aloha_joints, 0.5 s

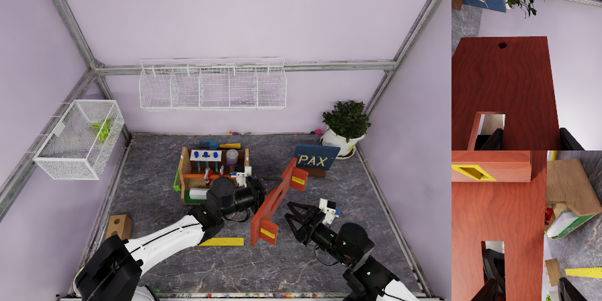R joints 31 38 18 11 -12 94, 242 -124 211, 73 66 -15, -18 -3 -98, 53. L joints -45 87 53 32 24 -99, 288 -80 277, 36 -93 -4, 19 3 98, 45. Camera -60 60 872, 64 1 -77, 0 -100 -2
[-0.786, 1.527, 0.929, 0.560, 0.411, -1.732, 0.50, 0.535, 0.669, 0.314, 0.192, -0.214, 1.638, 0.60]

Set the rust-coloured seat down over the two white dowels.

[-0.786, 1.525, 0.932, 0.560, 0.410, -1.732, 0.33, 0.528, 0.671, 0.309, 0.204, -0.220, 1.629, 0.59]
